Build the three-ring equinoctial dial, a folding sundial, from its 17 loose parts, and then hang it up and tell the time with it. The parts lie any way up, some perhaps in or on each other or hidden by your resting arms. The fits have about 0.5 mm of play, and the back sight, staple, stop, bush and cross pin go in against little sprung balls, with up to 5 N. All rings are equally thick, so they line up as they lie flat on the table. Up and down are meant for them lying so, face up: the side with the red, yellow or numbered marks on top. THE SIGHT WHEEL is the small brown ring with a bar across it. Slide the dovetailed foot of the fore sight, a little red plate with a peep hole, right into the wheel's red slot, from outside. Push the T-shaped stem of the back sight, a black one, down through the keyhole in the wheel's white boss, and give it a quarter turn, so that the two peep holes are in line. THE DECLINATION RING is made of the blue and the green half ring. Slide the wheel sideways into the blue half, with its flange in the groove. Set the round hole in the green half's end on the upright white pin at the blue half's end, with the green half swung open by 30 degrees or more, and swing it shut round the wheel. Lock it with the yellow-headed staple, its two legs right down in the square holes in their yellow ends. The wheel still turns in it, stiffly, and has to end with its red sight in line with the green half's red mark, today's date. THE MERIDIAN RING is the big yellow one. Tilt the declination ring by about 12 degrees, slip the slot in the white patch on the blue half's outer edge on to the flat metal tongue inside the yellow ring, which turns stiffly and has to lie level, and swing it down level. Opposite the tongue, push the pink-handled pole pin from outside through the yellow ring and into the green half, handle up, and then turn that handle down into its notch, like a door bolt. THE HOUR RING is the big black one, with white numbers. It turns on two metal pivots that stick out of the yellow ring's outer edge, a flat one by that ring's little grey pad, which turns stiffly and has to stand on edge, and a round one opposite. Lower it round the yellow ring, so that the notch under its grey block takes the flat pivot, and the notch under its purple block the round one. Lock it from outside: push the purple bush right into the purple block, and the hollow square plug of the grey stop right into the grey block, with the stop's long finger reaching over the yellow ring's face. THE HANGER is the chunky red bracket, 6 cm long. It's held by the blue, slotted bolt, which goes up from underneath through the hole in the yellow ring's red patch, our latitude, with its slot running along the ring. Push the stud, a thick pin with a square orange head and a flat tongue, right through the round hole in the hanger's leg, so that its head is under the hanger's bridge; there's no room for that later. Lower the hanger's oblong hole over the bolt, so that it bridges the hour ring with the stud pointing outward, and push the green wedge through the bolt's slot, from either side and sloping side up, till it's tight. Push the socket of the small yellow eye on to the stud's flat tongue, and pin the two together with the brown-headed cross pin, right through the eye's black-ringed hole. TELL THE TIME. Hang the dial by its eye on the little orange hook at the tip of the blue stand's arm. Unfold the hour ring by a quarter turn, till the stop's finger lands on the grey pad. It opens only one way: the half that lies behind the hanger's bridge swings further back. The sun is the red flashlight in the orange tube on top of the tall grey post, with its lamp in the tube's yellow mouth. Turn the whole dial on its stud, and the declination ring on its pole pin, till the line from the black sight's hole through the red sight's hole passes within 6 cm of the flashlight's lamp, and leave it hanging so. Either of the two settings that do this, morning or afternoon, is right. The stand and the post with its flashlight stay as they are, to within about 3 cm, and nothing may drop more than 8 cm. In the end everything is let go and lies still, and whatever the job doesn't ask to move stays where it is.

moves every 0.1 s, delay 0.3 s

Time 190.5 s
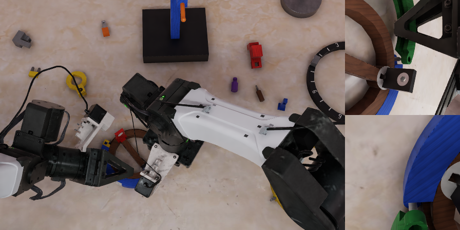C567 R501707313500600500413500550017 L479698301586551500549418472030

hold
R501502501
R502504502
R502504502
R502505502
R503505501499501499490
R503506501
R503506501
R503506501
R503506500499502498490
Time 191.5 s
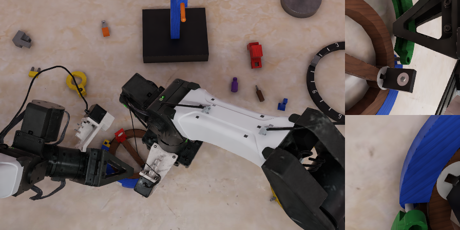C567 R500707313500600501413499550017 L479698301586551500549418472030

R503506500
R503505499499502498490
R503504499499502499490
R503502500
R503501500
R502501499
R502501499
